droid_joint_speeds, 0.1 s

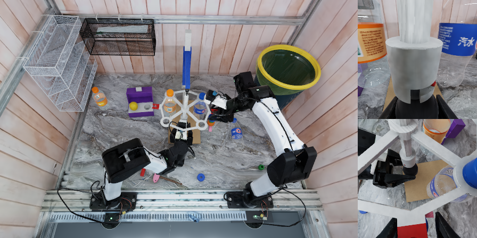R joints 13 91 89 -68 -37 -59, 311 -130 238, 13 66 -74, 98 -20 0, 42. L joints -62 110 40 62 -52 -7, 314 -12 130, 98 -17 -8, -17 -99 1, 44. Camera -130 20 947, 50 -1 -86, -1 -100 1

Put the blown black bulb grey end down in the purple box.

[0.00, 0.00, 0.00, 0.01, 0.01, -0.01, 0.53, 0.21, -0.14, -0.25, 0.16, 0.72, 0.16, 0.59]
